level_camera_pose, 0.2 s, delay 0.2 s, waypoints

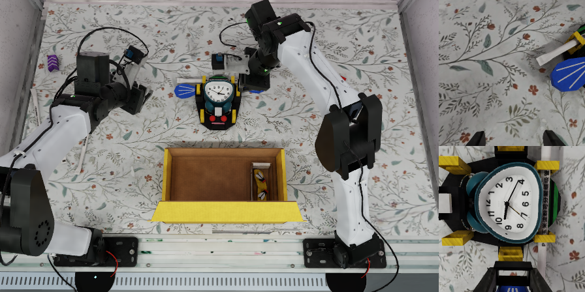R 68 781 431, -34 94 2, 2 -2 100, 31. L -195 766 410, 36 73 58, 86 -2 -51, 47. Camera 867, 1 95 31, 100 -1 0
R517695358466594502502498600031 L451691352536573558586498449047

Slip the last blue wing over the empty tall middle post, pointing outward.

R516695358462592501501499600026 L451691352536573558586499449047
